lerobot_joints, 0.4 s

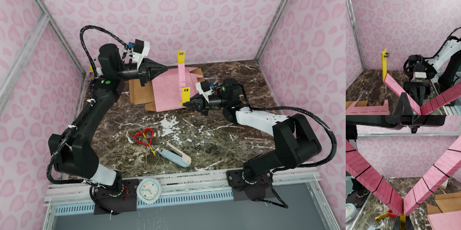R joints 22 82 41 36 -67 -4, 264 -31 248, 2 100 -2, 100 -2 -2, 5. L joints -16 86 78 7 73 -2, 317 41 402, 1 -100 0, -100 -1 6, 0. Camera -164 39 869, 52 -2 -85, -8 -100 -3
{"right_j1.pos": 21.7, "right_j2.pos": 81.6, "right_j3.pos": 40.6, "right_j4.pos": 36.3, "right_j5.pos": -67.3, "right_j6.pos": -3.6, "right_grip.pos": 6, "left_j1.pos": -16.1, "left_j2.pos": 86.2, "left_j3.pos": 78.4, "left_j4.pos": 6.6, "left_j5.pos": 73.2, "left_j6.pos": -2.0, "left_grip.pos": 0}

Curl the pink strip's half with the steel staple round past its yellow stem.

{"right_j1.pos": 22.5, "right_j2.pos": 81.5, "right_j3.pos": 41.1, "right_j4.pos": 38.3, "right_j5.pos": -67.1, "right_j6.pos": -2.7, "right_grip.pos": 0, "left_j1.pos": -16.4, "left_j2.pos": 87.4, "left_j3.pos": 78.8, "left_j4.pos": 9.3, "left_j5.pos": 73.8, "left_j6.pos": -0.9, "left_grip.pos": 0}
